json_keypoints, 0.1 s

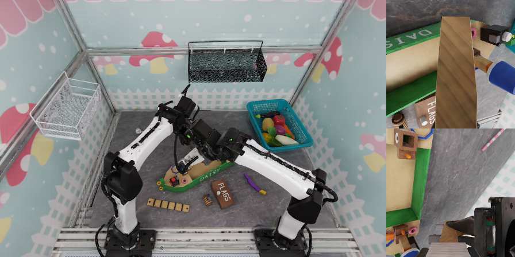R 270 32 279, 53 27 -81, 57 59 57, 30. L 354 21 218, 14 -51 -85, 28 -80 53, 17. Camera -118 47 886, 63 0 -78, 0 -100 0
{"right": {"points": [207.2, -1.2, 375.3, 256.2, 17.1, 264.5, 284.6, 46.2, 292.9]}, "left": {"points": [336.5, 82.6, 319.7, 359.0, 6.5, 227.8, 348.7, 35.9, 208.3]}}

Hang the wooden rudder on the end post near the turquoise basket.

{"right": {"points": [207.1, -1.2, 376.4, 264.8, 26.2, 274.3, 276.2, 37.9, 285.9]}, "left": {"points": [336.5, 82.6, 319.3, 360.5, 1.7, 230.3, 346.3, 42.2, 204.0]}}
